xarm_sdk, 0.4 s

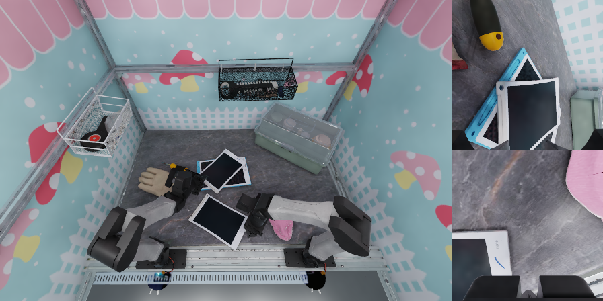R 81 -59 32, -1 6 -100, -53 -85 -4, 0. L 328 142 71, 80 -22 -56, 44 -42 79, 46. Camera -121 38 886, 62 0 -79, -1 -100 0
right.set_servo_cartesian([81.1, -59.4, 31.5, -177.5, 2.6, -32.0])
right.set_gripper_position(0)
left.set_servo_cartesian([327.5, 142.3, 71.4, 125.0, -14.2, 65.0])
left.set_gripper_position(523)

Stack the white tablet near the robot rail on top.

left.set_servo_cartesian([272.0, 161.1, 54.8, 145.7, -21.8, 39.7])
left.set_gripper_position(694)
